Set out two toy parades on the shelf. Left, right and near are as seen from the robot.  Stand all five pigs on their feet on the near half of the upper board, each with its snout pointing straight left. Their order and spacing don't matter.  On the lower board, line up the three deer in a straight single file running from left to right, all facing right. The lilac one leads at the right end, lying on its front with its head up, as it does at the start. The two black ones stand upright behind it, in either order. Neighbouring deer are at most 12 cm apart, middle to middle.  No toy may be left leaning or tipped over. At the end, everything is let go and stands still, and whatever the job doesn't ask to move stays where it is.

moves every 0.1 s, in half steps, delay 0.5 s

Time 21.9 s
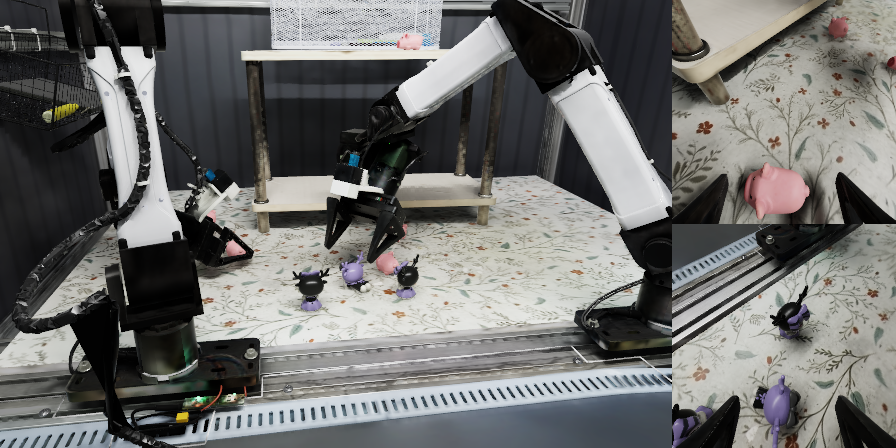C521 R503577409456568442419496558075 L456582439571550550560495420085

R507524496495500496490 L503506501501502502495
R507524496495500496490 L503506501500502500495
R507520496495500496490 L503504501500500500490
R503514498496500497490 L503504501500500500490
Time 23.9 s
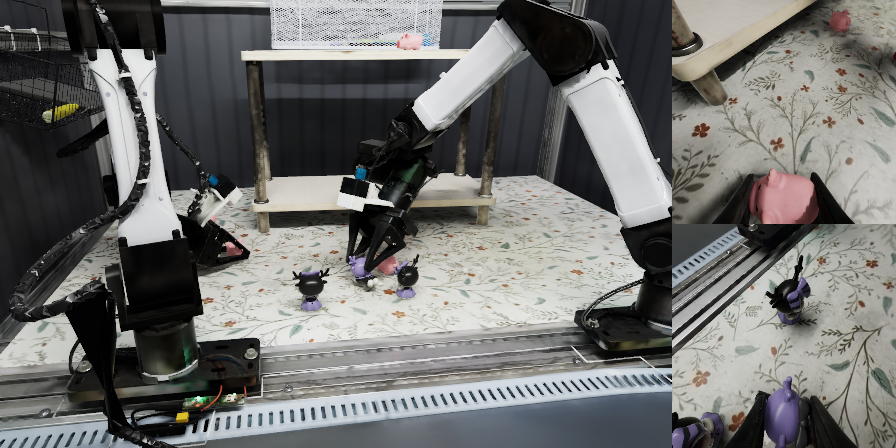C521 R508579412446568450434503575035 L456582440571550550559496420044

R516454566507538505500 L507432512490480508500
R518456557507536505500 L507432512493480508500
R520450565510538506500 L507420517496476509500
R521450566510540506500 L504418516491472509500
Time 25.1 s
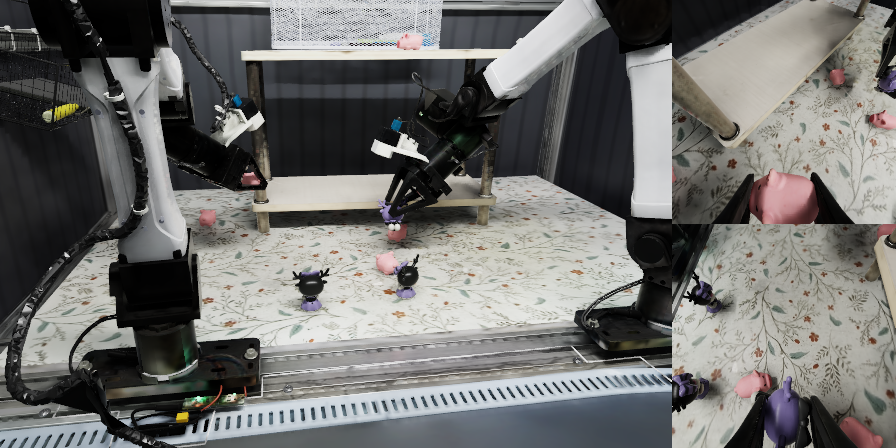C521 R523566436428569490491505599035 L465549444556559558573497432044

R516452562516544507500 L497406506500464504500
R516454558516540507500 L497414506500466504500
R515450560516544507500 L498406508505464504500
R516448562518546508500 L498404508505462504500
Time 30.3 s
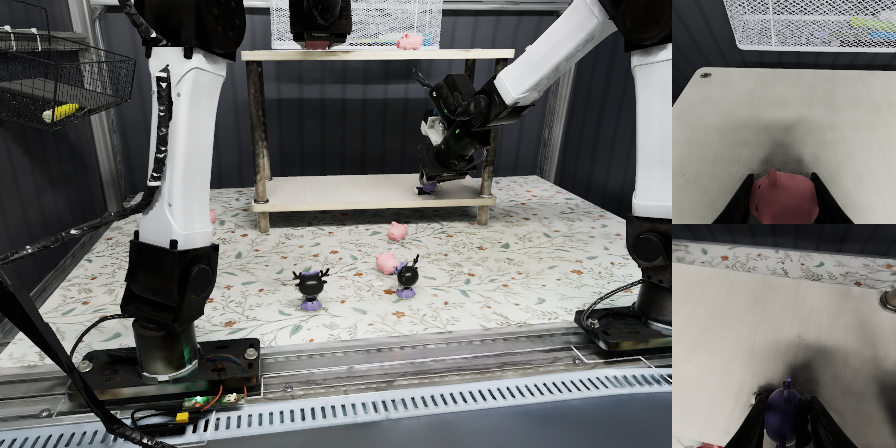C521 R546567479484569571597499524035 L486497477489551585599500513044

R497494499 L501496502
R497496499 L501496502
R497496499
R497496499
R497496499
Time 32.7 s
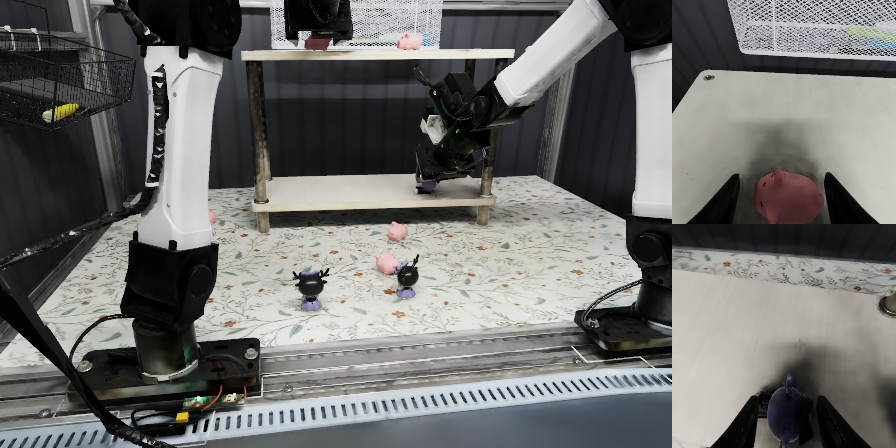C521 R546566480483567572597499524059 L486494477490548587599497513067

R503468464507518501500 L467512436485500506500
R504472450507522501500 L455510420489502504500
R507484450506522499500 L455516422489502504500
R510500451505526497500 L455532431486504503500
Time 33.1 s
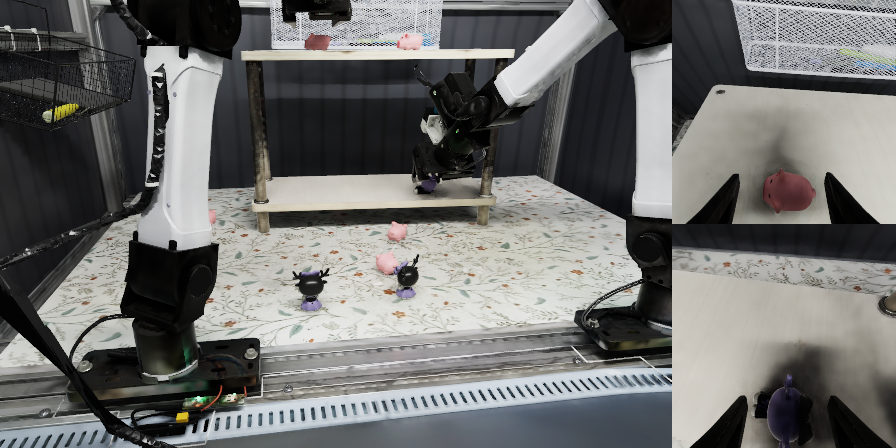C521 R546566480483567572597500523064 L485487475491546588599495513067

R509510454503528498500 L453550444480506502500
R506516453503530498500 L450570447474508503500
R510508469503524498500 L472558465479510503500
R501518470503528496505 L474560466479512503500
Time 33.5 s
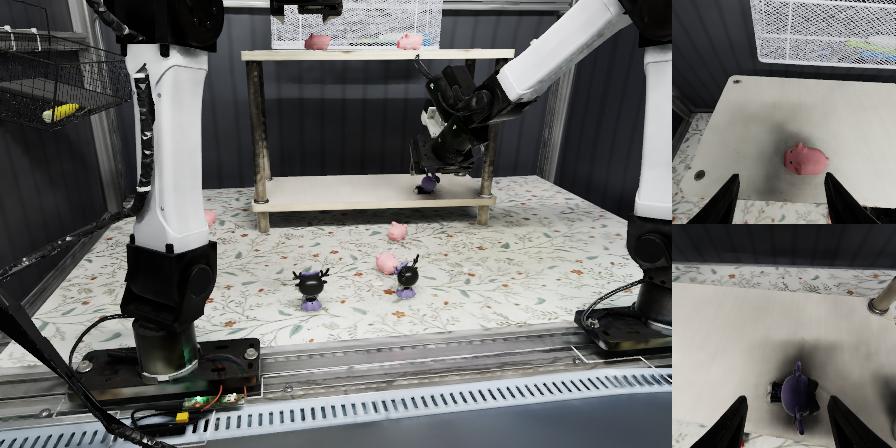C521 R543560474486563576598501518064 L479486464490548587599496513067

R491534468501532497505 L470568466479514503500
R477550458497536495500 L455580461477514504500
R484546470496528493500 L472560474483512503500
R484540475494532494500 L477556483485514502500
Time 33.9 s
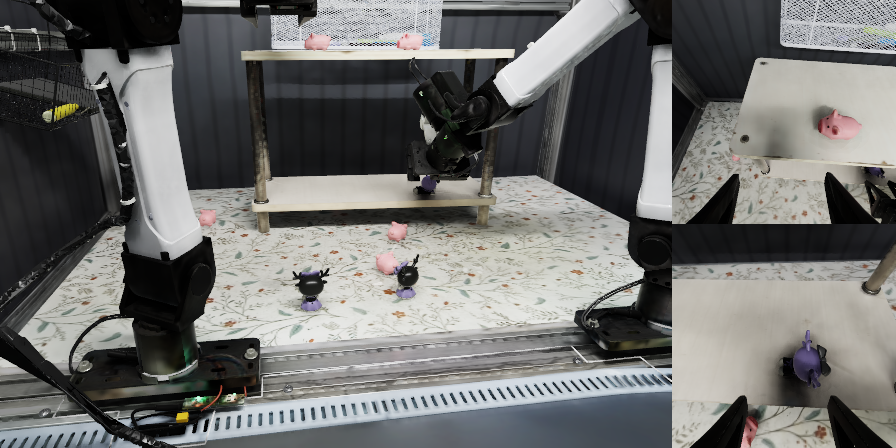C521 R541562467492561579600501509064 L470489455490552584599496515067

R478536473495534496500 L474564489485516502500
R465544467493538495500 L460584486482516501500
R480542468493528492500 L475564491487514501500
R503538476493524488500 L483558498488516500500
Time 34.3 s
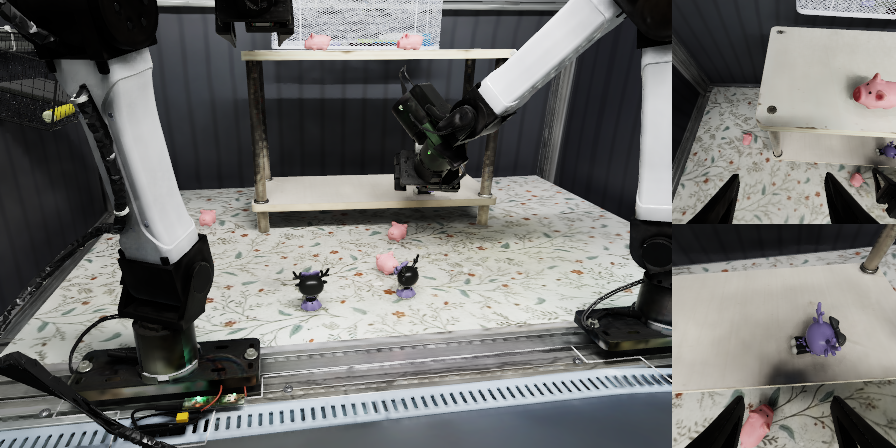C521 R535567461500562578600501499068 L461498449490559580599497514067

R520530487495520487500 L481562506490516499500
R512528493496518489500 L466582505486516499500
R513524495498514488500 L477566504488514500500
R517524497498510488500 L484562513490516499500
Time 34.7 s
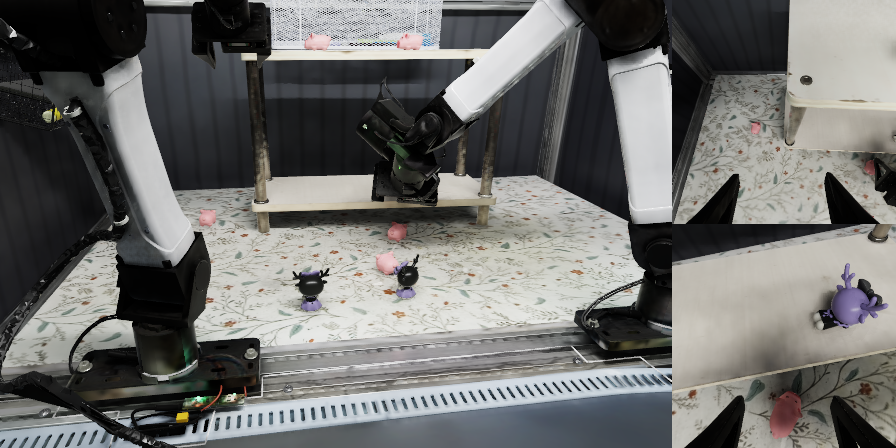C521 R526572457507564576599505487068 L453507445491564576599498513067

R518520499498506485500 L483562519492518498500
R515520503498506485500 L473580522490516499500
R515518503499504487500 L480568518490514499500
R515514503499504487500 L488574527488516500500
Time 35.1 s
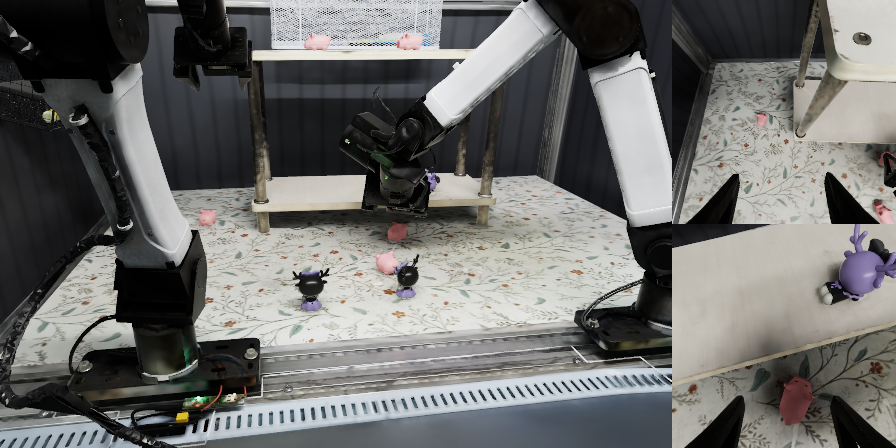C521 R526575456512567574598505479068 L446517445493568573599499511067

R517512502501504486500 L485578536487516498500
R516512500501504486500 L476594539487514498500
R516510500501504486500 L484580529487512498500
R517510502499504487500 L491578533489514497500
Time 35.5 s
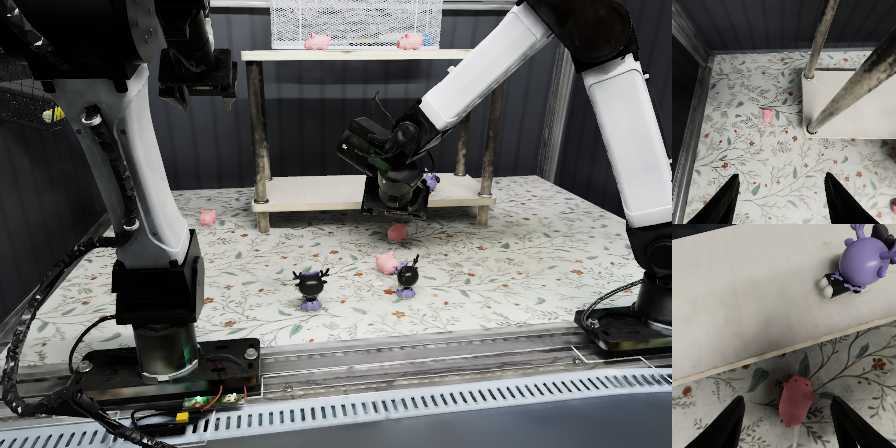C521 R526577456513567573598505479068 L441524446494570571600499509067

R514508501500504488500 L490574540492514498500
R512504500500502491500 L481590547489514497500
R506500499 L488582532487512498500
R504500500 L493580536489512497500
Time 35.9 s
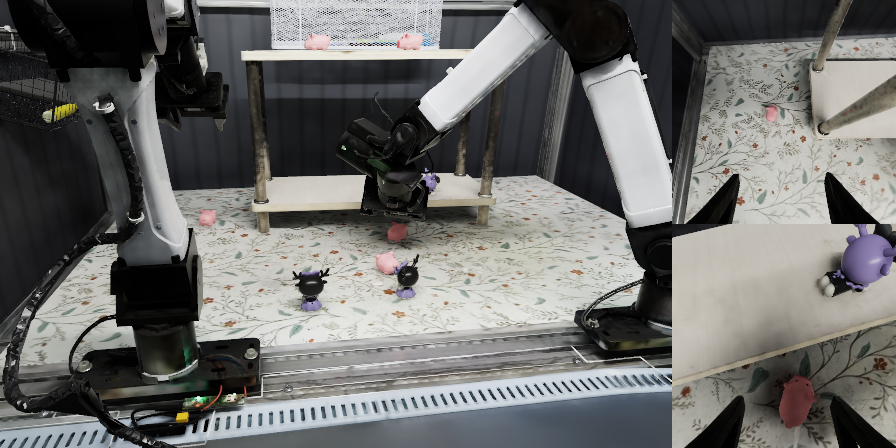C521 R526577456514567573598503478068 L436534451496574567600499506067

L495578540491512496500
L489590550488512495500
L493576536488510495500
L494566542492510498500
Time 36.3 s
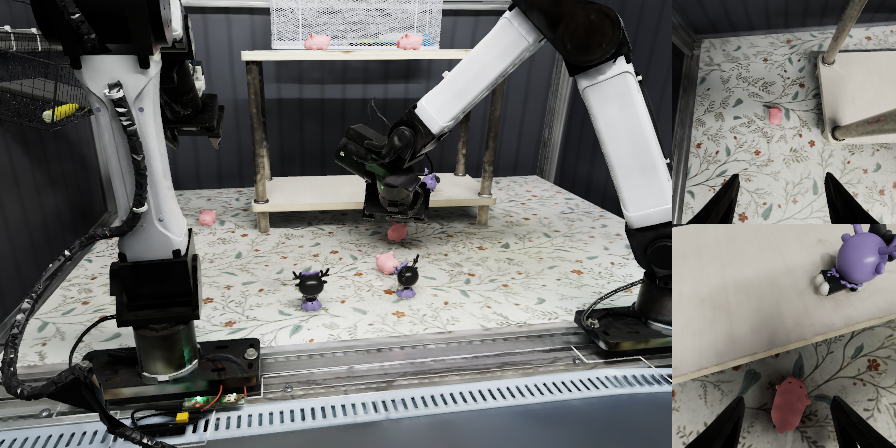C521 R528578456518566573597499477068 L433543456497576565600500504067

L496554555496512497500
L493564566496512497500
L497558548495510496500
L499558539495508496500
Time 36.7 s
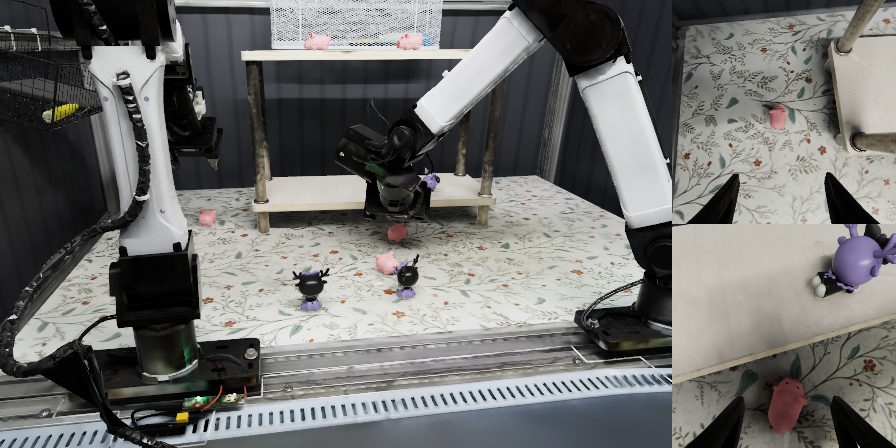C521 R528578456518566573597498477068 L430555461499580560600499502067

L500550537498508497500
L501550543498508497500
L503552535495508496500
L505548529495506496500
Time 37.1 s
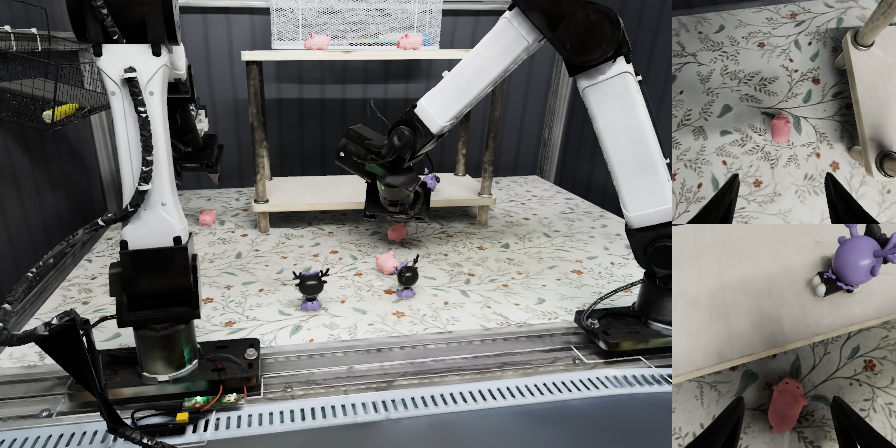C521 R528578456518566573597498477068 L429563469500581559600500500067

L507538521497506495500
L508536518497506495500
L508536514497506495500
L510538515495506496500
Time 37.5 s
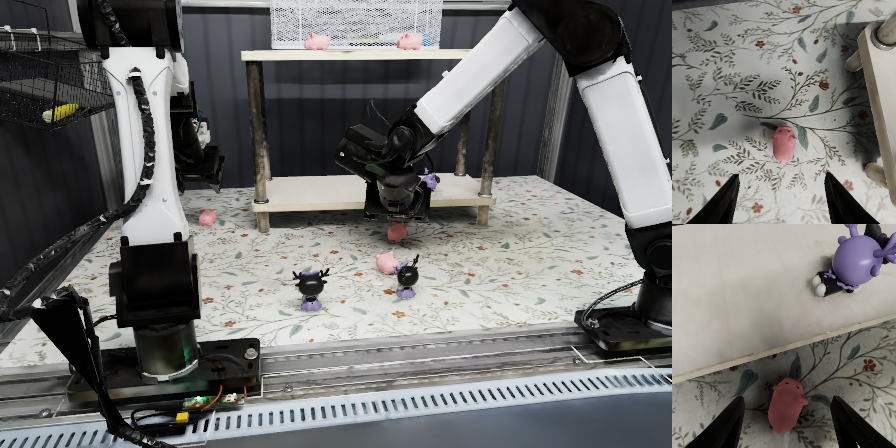C521 R528578456518566573597498477068 L428568474500581559600500500067

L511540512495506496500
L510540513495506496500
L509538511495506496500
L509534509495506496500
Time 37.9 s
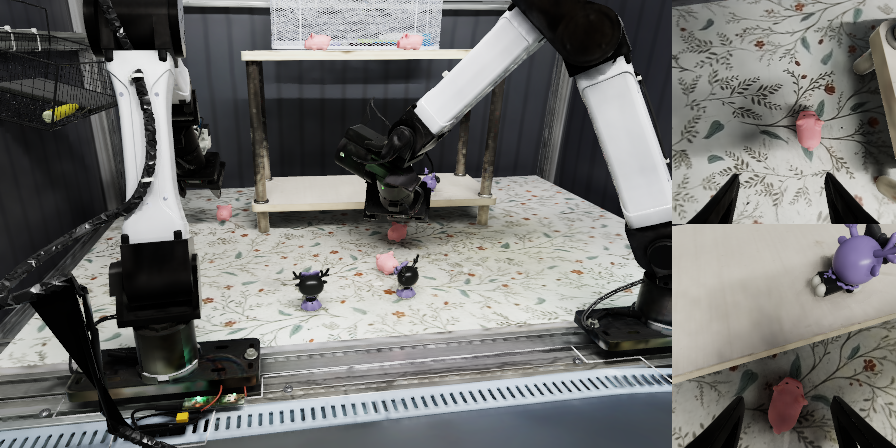C521 R528578456518566573597498477068 L427570476500581559600500499067

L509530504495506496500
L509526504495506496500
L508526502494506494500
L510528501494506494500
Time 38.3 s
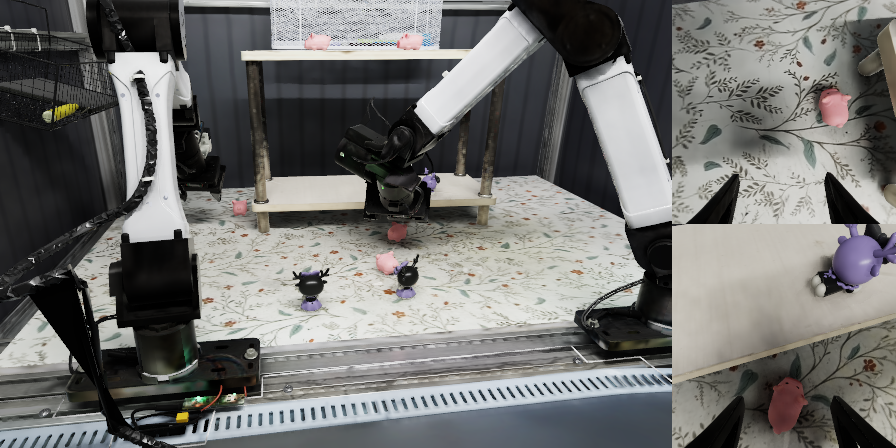C521 R528578456518566573597498477068 L427573478500581559600500499067

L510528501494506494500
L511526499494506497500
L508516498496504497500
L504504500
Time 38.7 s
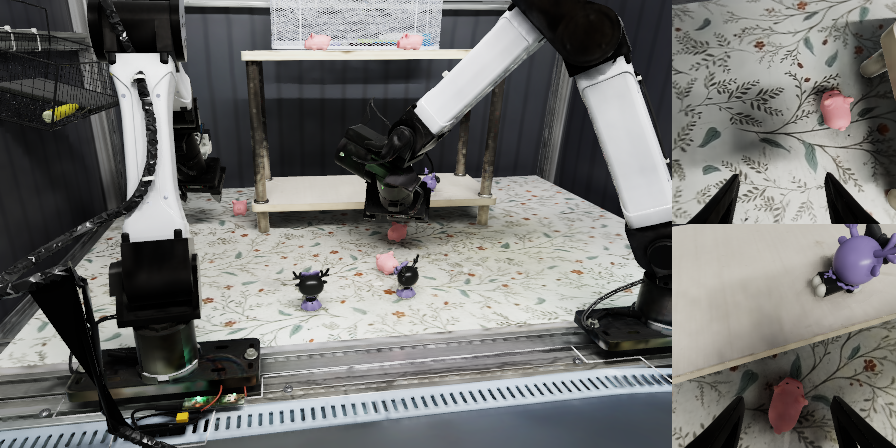C521 R528578456518566573597499477068 L427573478500580560600500499067

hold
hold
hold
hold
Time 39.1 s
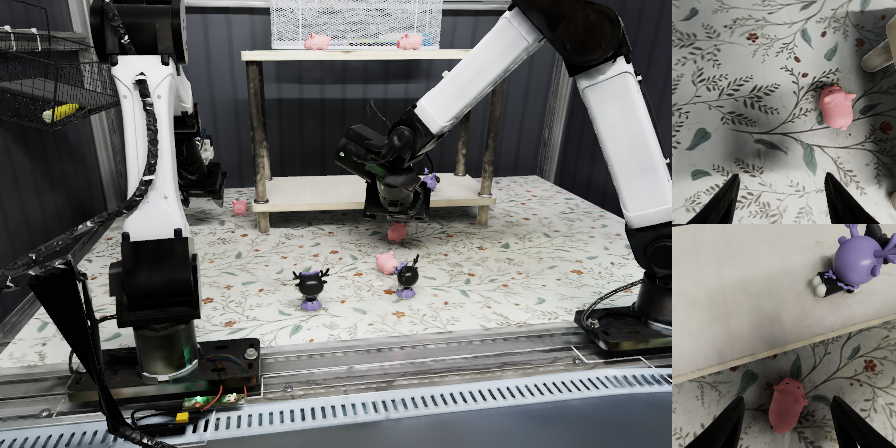C521 R528578456518566573597499477068 L428577478503582558600499498067

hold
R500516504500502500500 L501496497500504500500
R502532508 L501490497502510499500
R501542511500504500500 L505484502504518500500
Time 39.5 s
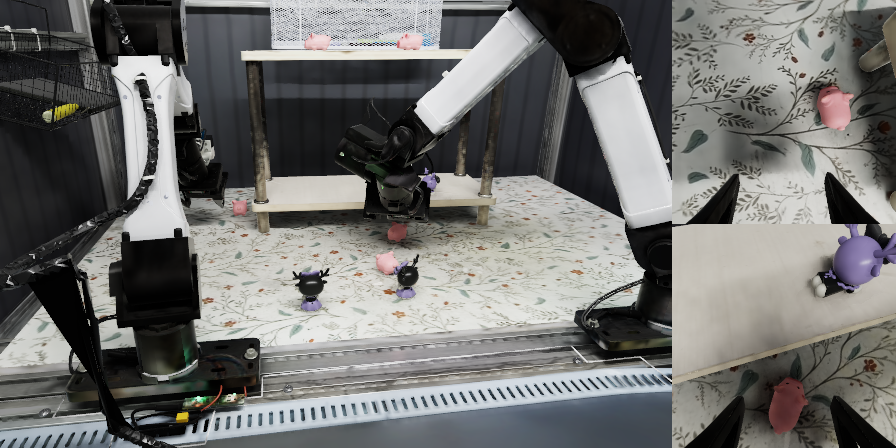C521 R528578456518566573597499477068 L428576479503581558600498497067

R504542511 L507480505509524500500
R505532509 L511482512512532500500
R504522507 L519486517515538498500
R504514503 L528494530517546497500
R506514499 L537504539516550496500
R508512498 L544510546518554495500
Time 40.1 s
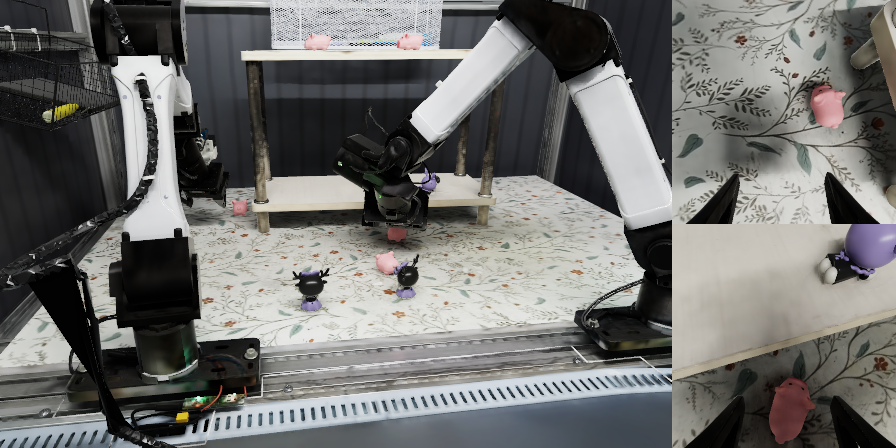C521 R527584457519566573597497477068 L429575479508581559599498490067

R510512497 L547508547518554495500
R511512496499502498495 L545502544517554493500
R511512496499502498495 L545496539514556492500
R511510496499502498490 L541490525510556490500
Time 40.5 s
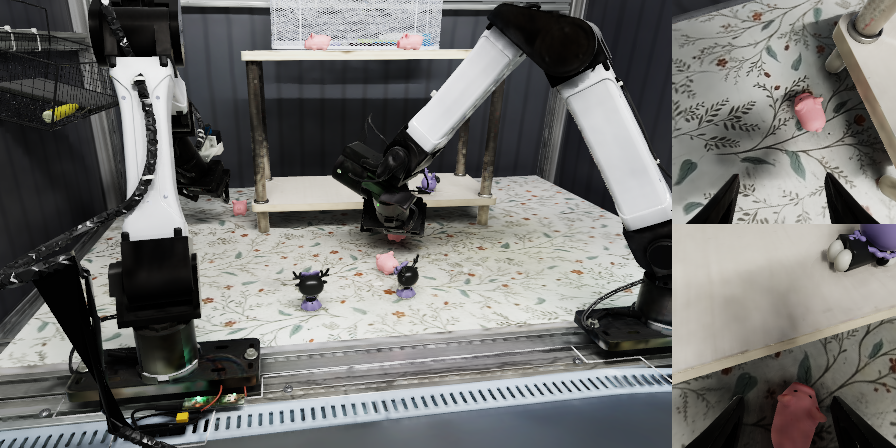C521 R527586458518565573597500476068 L433575483520577561596498470067

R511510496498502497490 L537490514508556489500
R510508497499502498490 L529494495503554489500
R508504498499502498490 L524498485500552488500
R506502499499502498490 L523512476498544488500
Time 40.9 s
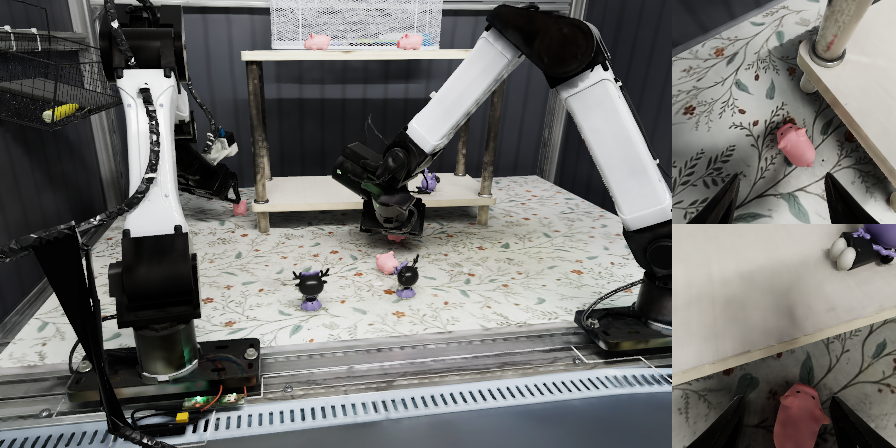C521 R526586459518565574597500476064 L439575492537571560585500447067

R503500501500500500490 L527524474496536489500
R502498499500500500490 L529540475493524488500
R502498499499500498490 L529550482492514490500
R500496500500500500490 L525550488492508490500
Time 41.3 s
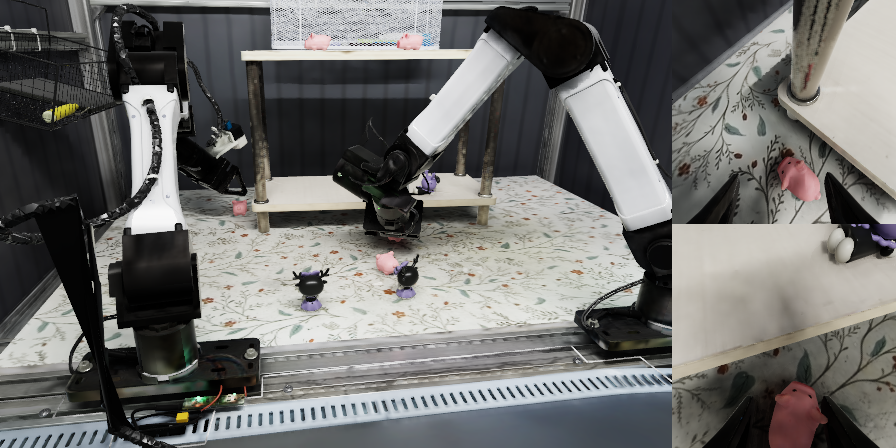C521 R527587458519566573597499475049 L442572498553566553569503428067

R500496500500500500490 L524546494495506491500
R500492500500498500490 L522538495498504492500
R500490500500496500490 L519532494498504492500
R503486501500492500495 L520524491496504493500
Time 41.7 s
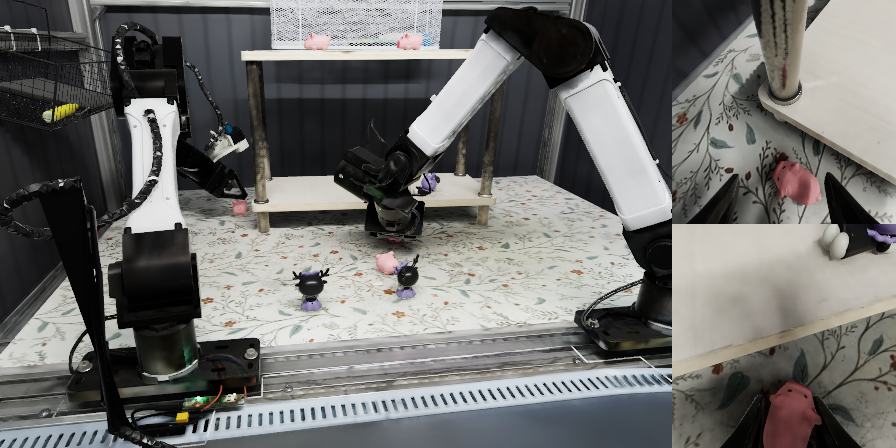C521 R528587458519566573597499475033 L444577497560565545559501419067

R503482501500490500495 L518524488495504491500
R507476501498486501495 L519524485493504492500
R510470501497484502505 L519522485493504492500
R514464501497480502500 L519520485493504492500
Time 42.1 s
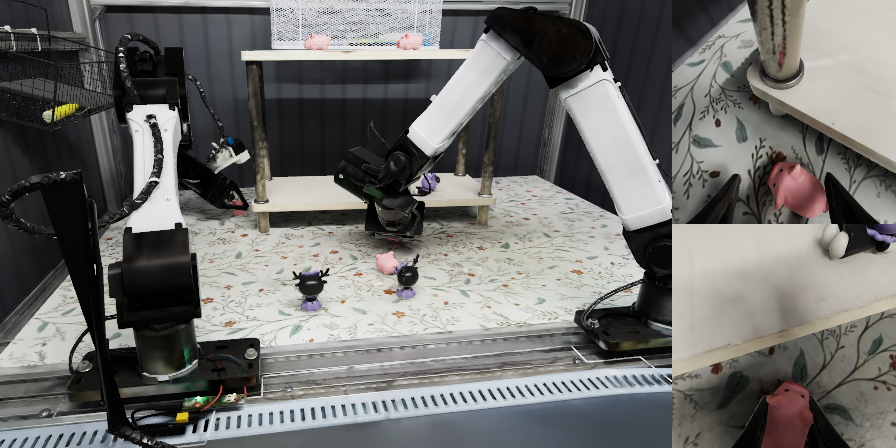C521 R528587458519566573597499475029 L445581498561565545559502419067

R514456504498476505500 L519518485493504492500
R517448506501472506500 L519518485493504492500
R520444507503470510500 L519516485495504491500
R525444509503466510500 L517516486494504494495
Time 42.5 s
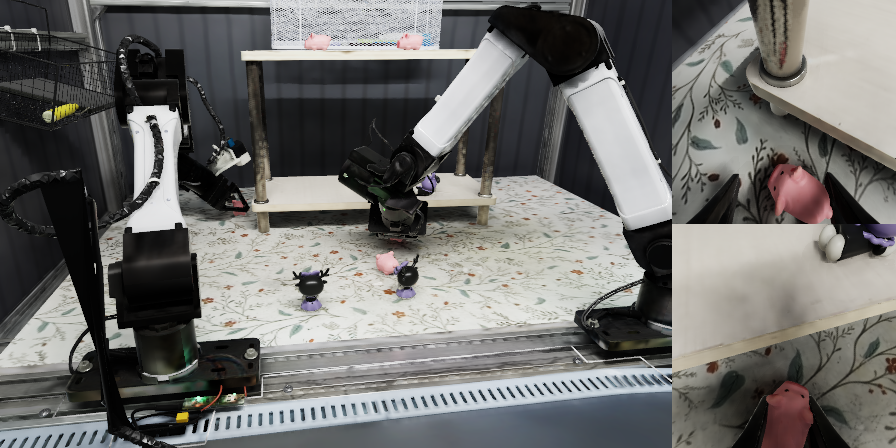C521 R531587458518566573598497479029 L445582498561565546559502419067

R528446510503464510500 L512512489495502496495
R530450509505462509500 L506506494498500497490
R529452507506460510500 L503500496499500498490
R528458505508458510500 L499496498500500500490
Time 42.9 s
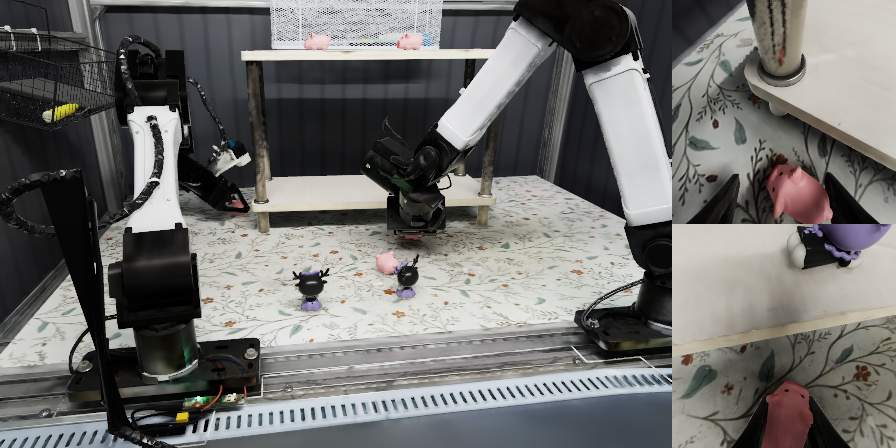C521 R538585456513569571599494488029 L445583498562565545558501419067

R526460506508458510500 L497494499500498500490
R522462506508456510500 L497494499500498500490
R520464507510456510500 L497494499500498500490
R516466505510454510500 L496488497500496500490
